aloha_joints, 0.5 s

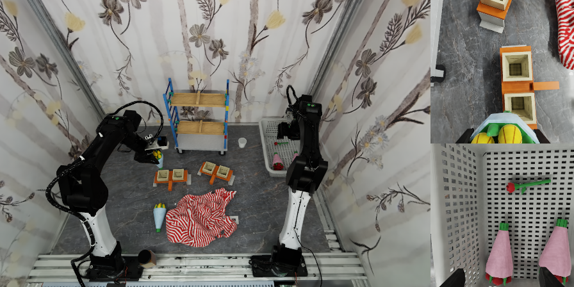R joints -15 137 147 -85 -8 -11, 503 -403 167, 29 8 -95, -3 -100 -9, 59. L joints -5 113 107 -77 30 82, 390 185 173, 4 -49 -87, -100 0 -5, 50. Camera -123 -67 891, 63 0 -77, -1 -100 0
[-0.093, 1.976, 1.865, -1.346, 0.531, 1.434, 0.52, -0.255, 2.393, 2.567, -1.475, -0.147, -0.185, 0.62]

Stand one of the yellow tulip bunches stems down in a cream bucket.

[-0.100, 1.972, 1.816, -1.380, 0.565, 1.474, 0.40, -0.249, 2.325, 2.178, -1.307, -0.115, -0.111, 0.63]
